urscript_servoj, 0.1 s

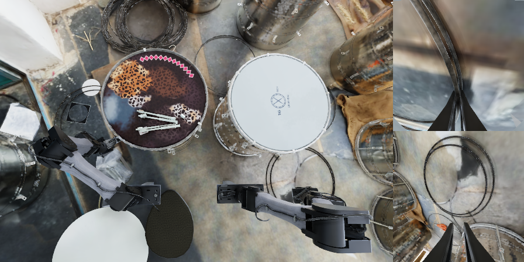R joints -94 108 36 5 -3 80, -8 -556 236, 4 -39 -92, -9 91 -39, 20. L joints 49 160 68 11 3 105, 231 491 20, 12 7 -99, -83 -55 -14, 8. Camera 148 4 1110, 17 -5 -99, 0 -100 5
servoj([-1.6465, 1.8792, 0.6278, 0.0877, -0.0610, 1.3994]) # right
rq_move(199) # right
servoj([0.8554, 2.8007, 1.1913, 0.1918, 0.0502, 1.8265]) # left
rq_move(234) # left

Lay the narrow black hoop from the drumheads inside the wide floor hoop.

rq_move(201) # right
servoj([0.8572, 2.7430, 1.1131, 0.1955, 0.0458, 1.8379]) # left
rq_move(248) # left
